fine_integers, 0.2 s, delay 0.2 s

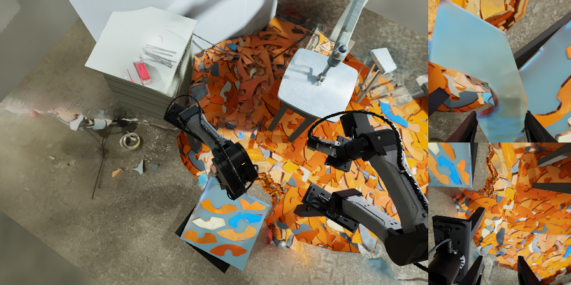R 109 -189 544, -1 11 -99, 99 15 1, 38. L -75 89 182, 13 1 -99, -69 -72 -10, 54. Camera -266 35 1420, 24 15 -96, 53 -85 0
10927,-18944,54420,-19885,-23257,-1219,3832,-7539,8869,18205,-28564,11491,-1848,5366

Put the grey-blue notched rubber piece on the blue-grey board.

15462,-21275,55761,-19859,-22292,-1797,3956,-12608,7834,15287,-26306,17209,-591,1288
